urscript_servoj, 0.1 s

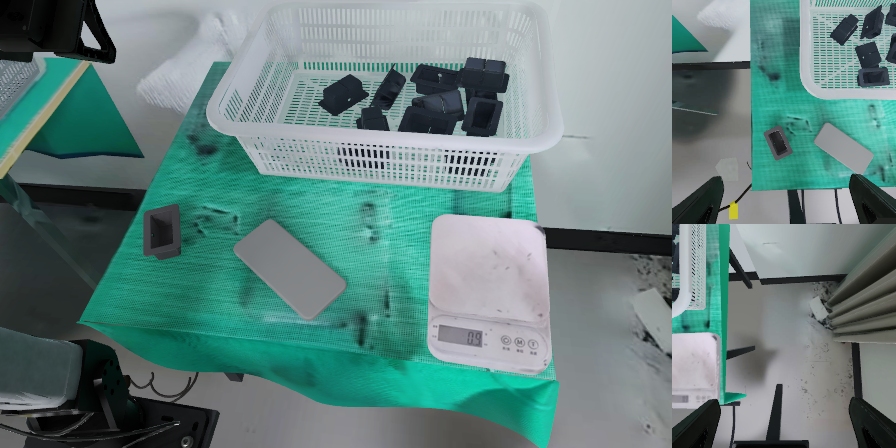R joints -12 77 97 -84 -6 -11, 275 -354 313, 45 0 -89, -1 -100 0, 92. L joints 13 77 99 -84 7 11, 275 353 323, 48 -2 -88, 0 -100 2, 92. Camera -79 -7 565, 58 18 -79, 18 -98 -9
servoj([-0.2173, 1.3489, 1.6957, -1.4608, -0.0975, -0.1881]) # right
rq_move(0) # right
servoj([0.2268, 1.3435, 1.7210, -1.4624, 0.1245, 0.1892]) # left
rq_move(0) # left

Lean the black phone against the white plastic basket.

servoj([0.2100, 1.3433, 1.6984, -1.4559, 0.1217, 0.1510]) # left
